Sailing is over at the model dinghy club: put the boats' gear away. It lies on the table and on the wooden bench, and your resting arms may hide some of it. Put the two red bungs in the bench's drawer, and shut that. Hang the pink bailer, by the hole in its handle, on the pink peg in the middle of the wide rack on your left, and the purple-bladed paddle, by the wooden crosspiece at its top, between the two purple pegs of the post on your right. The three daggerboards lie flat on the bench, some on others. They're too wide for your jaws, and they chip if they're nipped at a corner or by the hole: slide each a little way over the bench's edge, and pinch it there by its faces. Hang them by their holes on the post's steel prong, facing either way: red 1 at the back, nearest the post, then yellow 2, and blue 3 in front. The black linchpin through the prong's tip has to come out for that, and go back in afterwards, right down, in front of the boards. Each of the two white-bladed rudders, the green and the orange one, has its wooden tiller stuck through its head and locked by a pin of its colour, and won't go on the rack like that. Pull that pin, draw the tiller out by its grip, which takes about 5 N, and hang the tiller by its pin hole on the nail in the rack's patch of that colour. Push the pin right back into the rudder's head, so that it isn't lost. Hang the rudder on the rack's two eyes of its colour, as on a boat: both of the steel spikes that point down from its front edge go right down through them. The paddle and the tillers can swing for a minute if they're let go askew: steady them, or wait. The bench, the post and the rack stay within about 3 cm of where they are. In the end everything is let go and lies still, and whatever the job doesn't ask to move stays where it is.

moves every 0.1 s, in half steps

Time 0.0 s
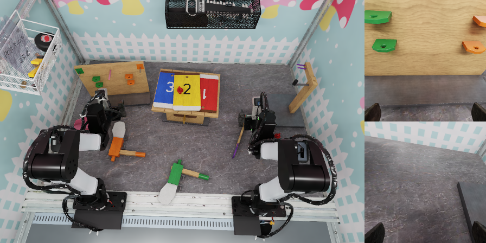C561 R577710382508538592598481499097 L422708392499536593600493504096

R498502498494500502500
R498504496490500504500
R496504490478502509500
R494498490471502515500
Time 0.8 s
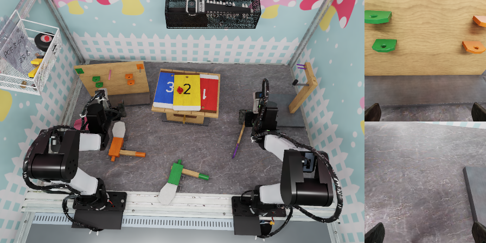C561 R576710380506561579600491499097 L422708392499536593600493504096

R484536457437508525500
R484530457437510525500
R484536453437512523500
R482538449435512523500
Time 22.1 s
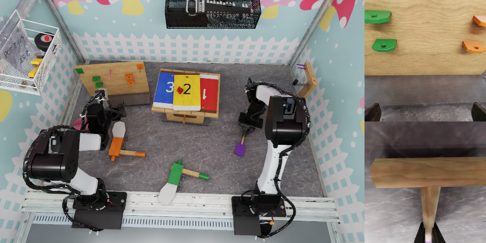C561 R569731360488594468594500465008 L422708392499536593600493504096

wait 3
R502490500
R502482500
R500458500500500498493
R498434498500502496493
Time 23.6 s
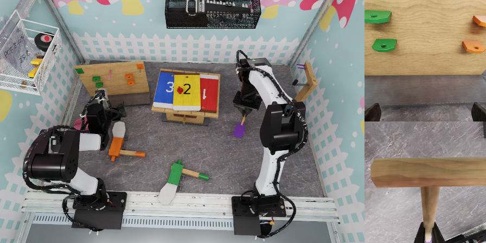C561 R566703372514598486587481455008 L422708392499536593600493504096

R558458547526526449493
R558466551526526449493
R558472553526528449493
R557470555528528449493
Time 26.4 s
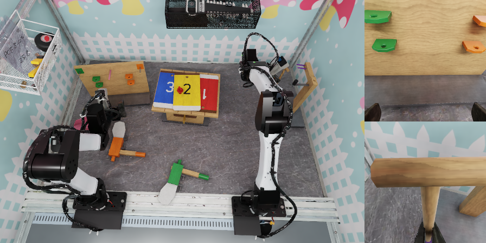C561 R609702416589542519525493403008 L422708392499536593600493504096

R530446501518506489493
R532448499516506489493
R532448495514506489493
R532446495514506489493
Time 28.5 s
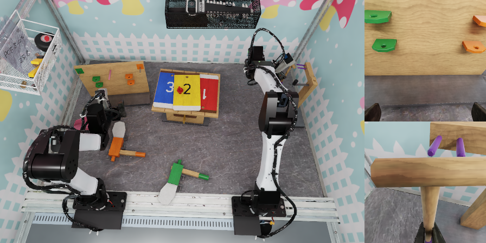C561 R614696417590538521523498403008 L422708392499536593600493504096

R506492496
R506492496
R506490496
R506492496
R506490496
R506490496
R506490496
R506492496
R506490496
R508490498
R510490498504502496493
R514488495504502496493
R516486495506504496493
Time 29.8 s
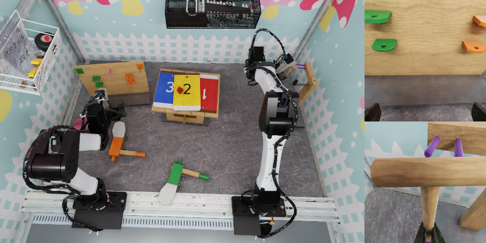C561 R615696416590538520523498403008 L422708392499536593600493504096

R516482497506504496493
R514480499506502496493
R510482500506502496493
R506482500506502498493
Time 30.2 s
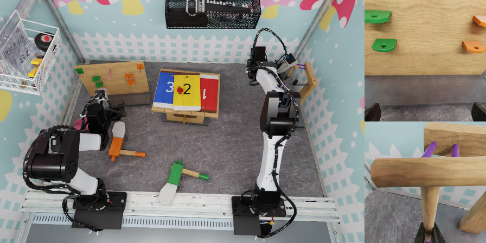C561 R616696416591537520522498402008 L422708392499536593600493504096

R504486500
R504488498
R504486498
R504488498
R504486500
R504488498
R504488498
R504486498
R504488498
R504488498
R504488498
R504488498
R504488498
R504488500
R502490500
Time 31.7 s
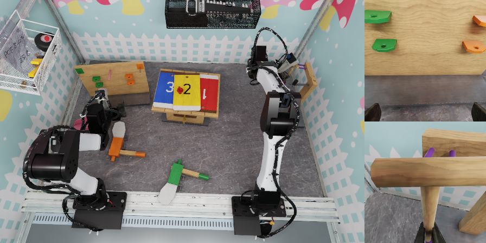C561 R617695416591537520522499402008 L422708392499536593600493504096

R502496500
hold
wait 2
R504498500
R508498500
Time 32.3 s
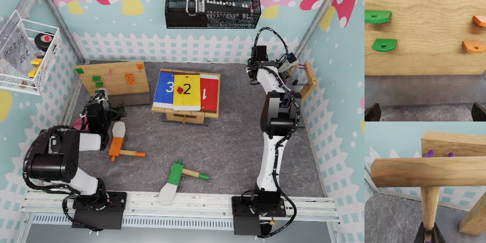C561 R617694416591536520521500402008 L422708392499536593600493504096

R510498500
R512500499
R512502501
R512504501
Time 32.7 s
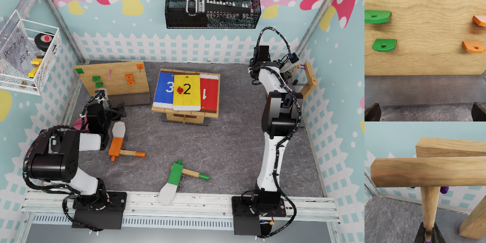C561 R619694415591536519520501402008 L422708392499536593600493504096

R512504501
R514506501
R514504501
R518508501
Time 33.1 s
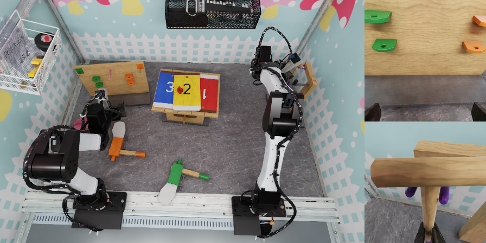C561 R621694415592535519520500402008 L422708392499536593600493504096

R520510501
R516510501
R512512501
R510516502
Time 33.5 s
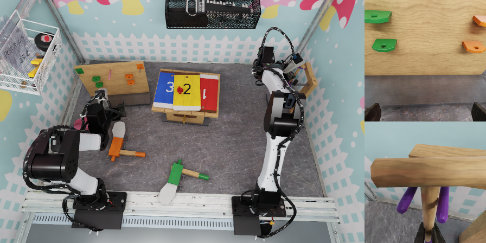C561 R623694415592534519520500402008 L422708392499536593600493504096

R508516502
R506516502
R504514502
R502514502
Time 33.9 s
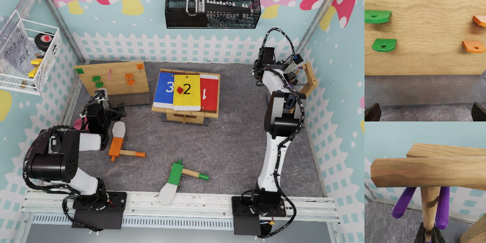C561 R624695415592534519520500402008 L422708392499536593600493504096

R502512502
R502514502
R502512502
R502512502
R502512502
R502512502
R500512502
R500512502
R498510502
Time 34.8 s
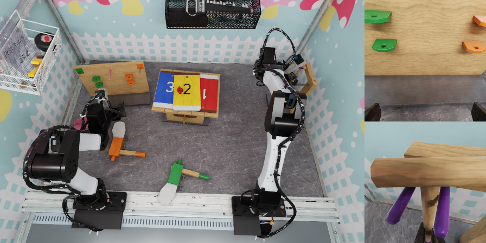C561 R625695415592535519520500402008 L422708392499536593600493504096

R496510502
R496508502
R496508502
R496508502
R496508502
R496508502
R498506502
R498506502
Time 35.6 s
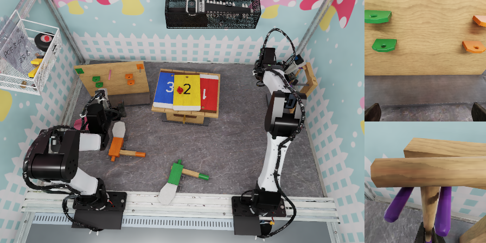C561 R625696415591536519521500402008 L422708392499536593600493504096

R498504502
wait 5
R498502502500498500522
R498502502500498500522
R498502502500500500517
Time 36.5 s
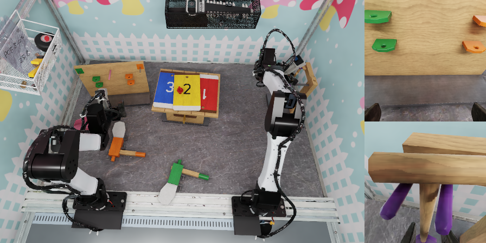C561 R625697415591536520521500402029 L422708392499536593600493504096

hold
R498496502
R498496502
R492494500 L512502491498500498500
